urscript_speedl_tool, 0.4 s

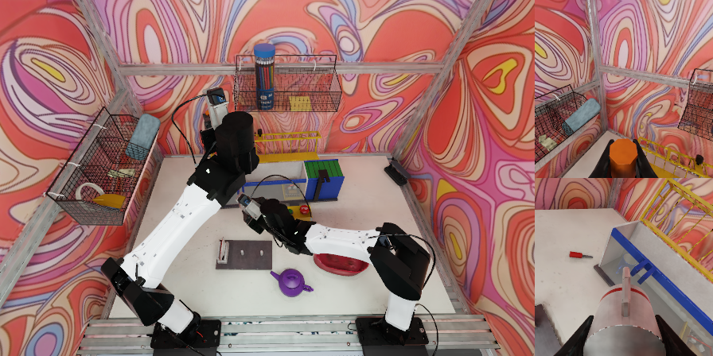R -60 710 462, -59 38 71, 61 -37 70, 50. L -144 379 509, -54 0 84, 84 0 54, 17. Camera 891, 0 77 64, 100 0 0

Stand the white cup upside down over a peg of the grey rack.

speedl(in_tool([-0.064, -0.062, -0.015, 0.28, -0.66, 0.07]), a=5) # right
rq_move(129) # right
speedl(in_tool([0.000, 0.000, 0.000, 0.00, 0.00, 0.00]), a=5) # left
rq_move(255) # left
